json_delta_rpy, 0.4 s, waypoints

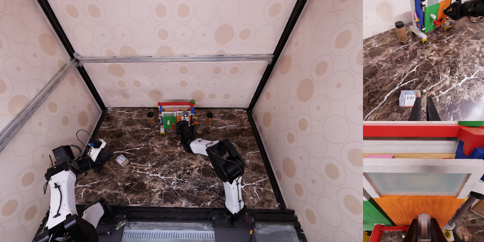R 495 -71 135, 94 4 -34, 3 -100 -1, 15. L 235 294 199, 68 -55 -50, -63 -78 0, 9. Camera -121 -72 885, 64 2 -77, 2 -100 -1

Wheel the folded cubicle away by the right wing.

{"right": {"position": {"x": 11.3, "y": -5.7, "z": 0.0}, "rotation": {"roll": -0.5, "pitch": 0.0, "yaw": -1.4}, "grip": 0.00}, "left": {"position": {"x": -0.3, "y": -0.7, "z": -0.5}, "rotation": {"roll": -0.3, "pitch": 0.0, "yaw": -0.1}, "grip": 0.08}}
